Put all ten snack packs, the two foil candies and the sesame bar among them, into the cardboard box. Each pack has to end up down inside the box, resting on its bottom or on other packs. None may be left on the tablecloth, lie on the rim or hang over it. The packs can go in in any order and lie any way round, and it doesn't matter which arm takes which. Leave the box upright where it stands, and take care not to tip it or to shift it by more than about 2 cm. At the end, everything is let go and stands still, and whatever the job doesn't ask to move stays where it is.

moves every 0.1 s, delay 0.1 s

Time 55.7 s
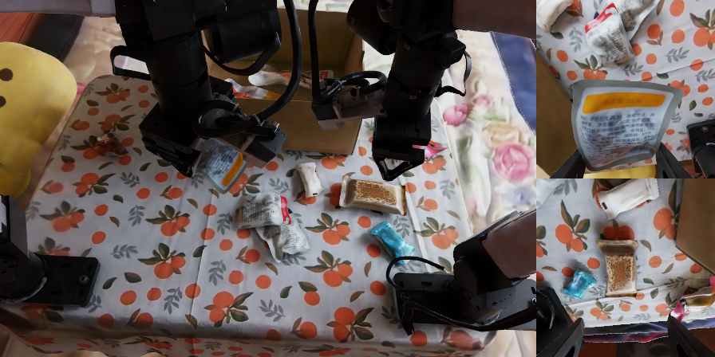C554 R543618341502600500520500598074 L477606333500600506459505409058

R498519490 L502473505503495492500
R498516491 L502474505503496492500
R498514491 L502475505503496492500
R498513492 L501476505503496492500
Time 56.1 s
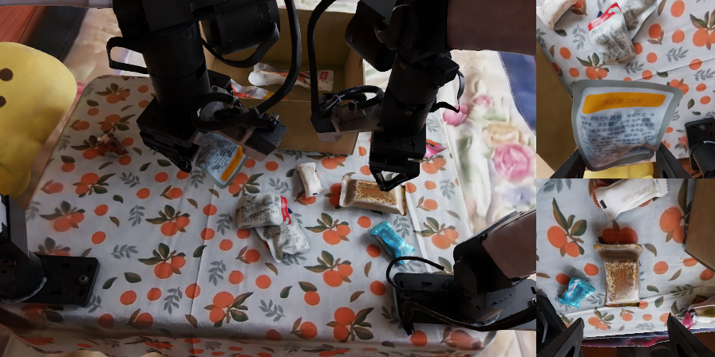C554 R543623341502600500521500598074 L477604334500600506461506408058

R498513492 L501476505503496493500
R498513492 L501476504503496493500
R498512492 L502476504503496492500
R498510492 L502478504503497492500
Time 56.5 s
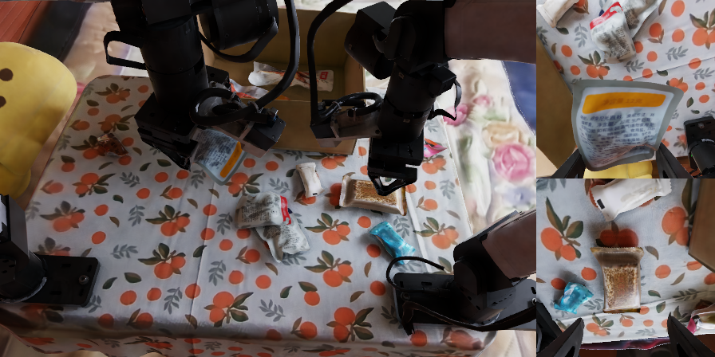C554 R543626341502600500521499598074 L477603334500600506462506408058

R498508492 L502479504503497492500
R498507492 L502479504503497493500
R498506492 L502479503503497493500
R497506492 L502479504503497493500
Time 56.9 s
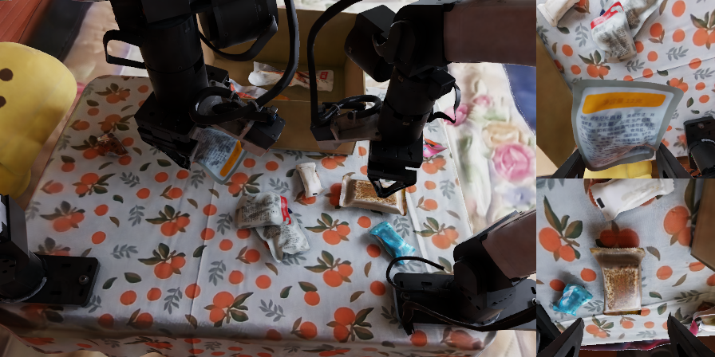C554 R543626340502600500521499598074 L477602334501600506462506408058

R497506493 L502483503502498494500
R498504494 L501491502501499496500
R499503496 L500497500
R499502498
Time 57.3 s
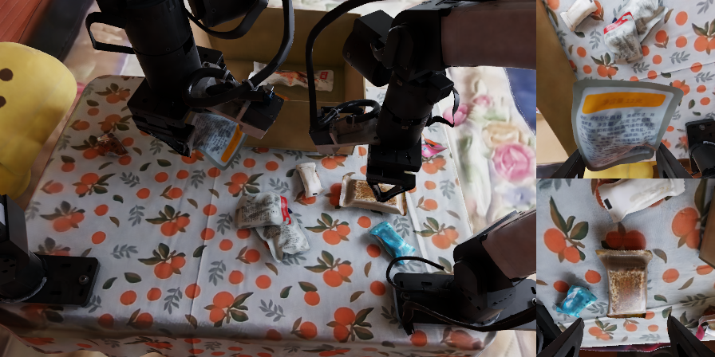C554 R543627339501600498520502598074 L477597335507599509465510407058

hold
hold
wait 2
R500509499501499500496 L504500513499499500500
R500517498 L509500528499497501500
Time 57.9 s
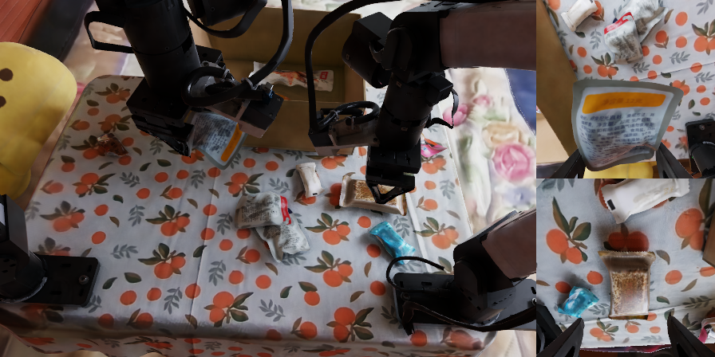C554 R542628339500600498520502598073 L477597336507599508465510407058

R501517496 L510501529
R502515497 L513507531497500504500
R501513499499499499500 L513508534496500504500
R501514499 L516507541497499503500
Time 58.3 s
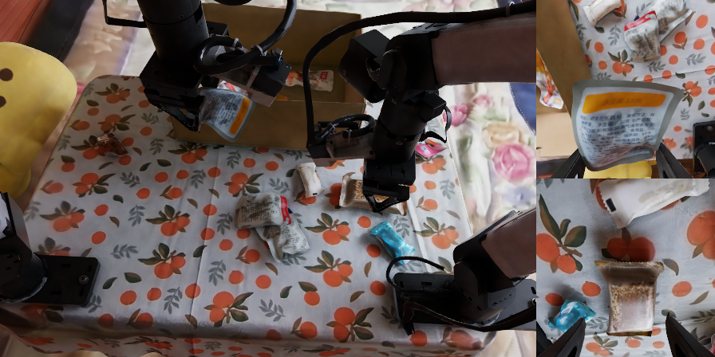C554 R542634338500600499519501598071 L479595345506599508472510405058

R501511499 L512508530497501503500
R501509499 L512508529497501503500
R501508500 L514507532497501502500
R501509500 L516508540497499502500
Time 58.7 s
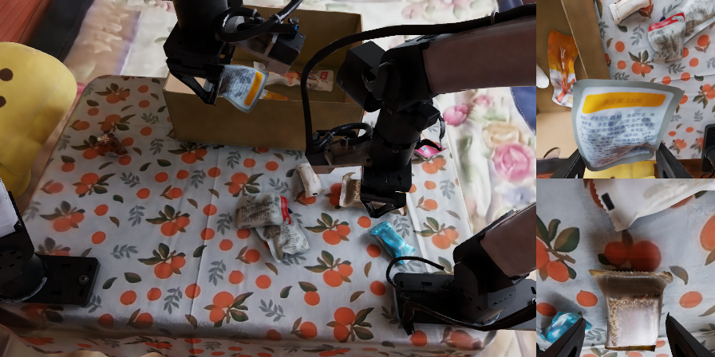C554 R542638338500600498519502598071 L483595357505600507475508403058

R501506499 L512510530497500503500
R501505499 L513511531499500501500
R501505500 L514509534501500498500
R501506500 L515510541502499497500
